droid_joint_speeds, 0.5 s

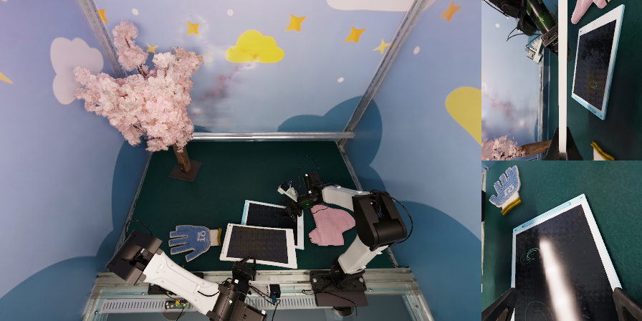R joints 12 98 48 -27 -50 -40, 271 -121 67, 0 78 -63, 84 -35 -42, 95. L joints -115 81 46 -45 -70 0, 47 25 173, 84 -44 -32, -36 -2 -93, 5. Camera -128 76 900, 63 -2 -77, -2 -100 1

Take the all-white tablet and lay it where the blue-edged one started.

[-0.05, -0.40, -0.32, 0.31, -0.07, 0.64, 0.00, 0.47, -0.65, -0.44, 1.13, 0.14, 1.18, 1.00]
